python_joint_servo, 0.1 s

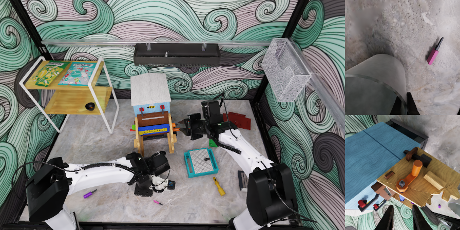R joints 17 91 68 -20 -30 96, 388 -97 211, 47 66 -58, -70 -12 -71, 26. L joints -58 99 65 -53 -6 37, 176 42 65, 13 0 -99, -99 10 -13, 7. Camera -124 -68 885, 65 1 -76, 1 -100 0
right.servo_j([0.304, 1.581, 1.180, -0.347, -0.521, 1.674])
right.gripper.move(0.026)
left.servo_j([-1.015, 1.730, 1.138, -0.917, -0.097, 0.643])
left.gripper.move(0.007)

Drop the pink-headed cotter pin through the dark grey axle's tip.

left.servo_j([-1.015, 1.727, 1.143, -0.924, -0.097, 0.643])
left.gripper.move(0.000)
